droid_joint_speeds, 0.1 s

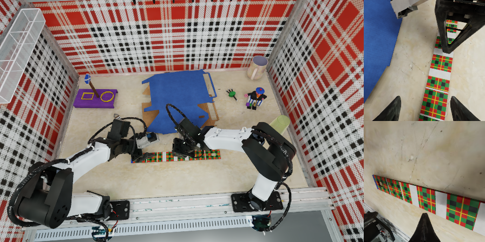R joints 47 102 54 -15 -21 58, 219 19 40, 3 55 -84, -9 -83 -55, 0. L joints -19 79 33 -15 34 49, 239 120 69, 19 -66 -72, -97 -22 -6, 66. Camera -111 3 874, 51 -3 -86, -6 -100 0

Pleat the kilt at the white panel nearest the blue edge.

[0.01, 0.00, 0.00, 0.00, 0.00, 0.01, 1.00, -0.07, 0.31, 0.07, 0.06, 0.15, 0.18, 0.31]
